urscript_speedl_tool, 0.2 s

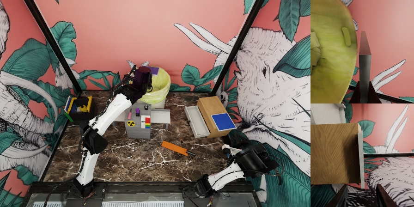R 492 763 385, -23 0 97, 4 -100 1, 45. L -28 528 654, 15 26 95, 4 -96 26, 10. Camera 904, 2 77 63, 100 -3 0

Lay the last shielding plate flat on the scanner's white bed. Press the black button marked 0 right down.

speedl(in_tool([-0.008, -0.009, 0.020, -0.02, 0.03, -0.04]), a=5) # right
rq_move(136) # right
speedl(in_tool([0.000, 0.000, 0.000, 0.00, 0.00, 0.00]), a=5) # left
rq_move(255) # left
